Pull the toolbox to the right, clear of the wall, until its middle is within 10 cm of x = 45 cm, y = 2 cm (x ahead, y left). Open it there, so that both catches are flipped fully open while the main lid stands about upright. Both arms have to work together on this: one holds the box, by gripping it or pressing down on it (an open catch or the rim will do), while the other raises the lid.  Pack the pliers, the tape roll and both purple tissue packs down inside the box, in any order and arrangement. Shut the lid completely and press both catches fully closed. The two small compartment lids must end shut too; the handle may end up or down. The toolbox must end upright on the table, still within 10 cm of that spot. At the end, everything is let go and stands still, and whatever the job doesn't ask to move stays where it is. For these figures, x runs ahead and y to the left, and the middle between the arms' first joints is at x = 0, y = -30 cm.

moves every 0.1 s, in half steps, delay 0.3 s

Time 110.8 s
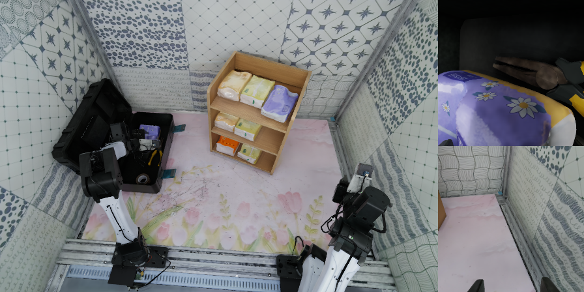C555 R610668336542535584591483462045 L416730414530572563505564424089

L491384491507504510500
L492352499521506509500
L489322509537506509500
L495306508549504507500
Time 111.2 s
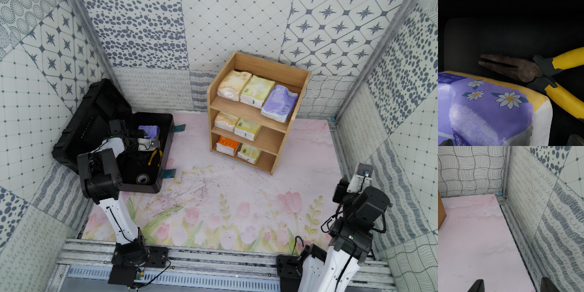C555 R610668336542535584591483462045 L416728409530579553505554416089

L506302506554504504500
L545324487546498495500
L582352466535492486500
L619382448523488478500
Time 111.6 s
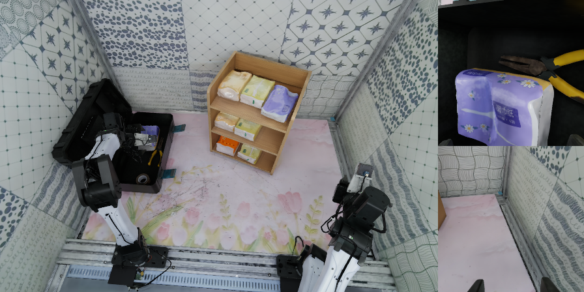C555 R610668336542535584591483462045 L417710407529575559504561421089

L634394442518484475500
L628396443514476473500
L622398443514472471500
L618400444512468469500
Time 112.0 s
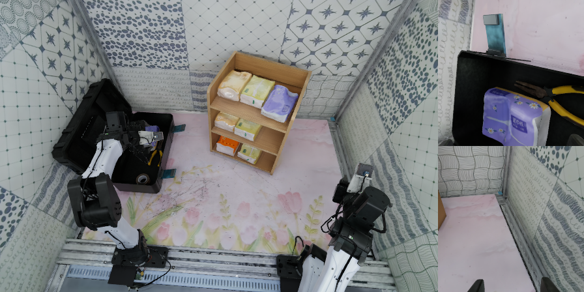C555 R610668336542535584591483462045 L435698398534570562512563423089

L618404442510466467500
L616404446516470469500
L615402450522474472500
L613396458541488481500
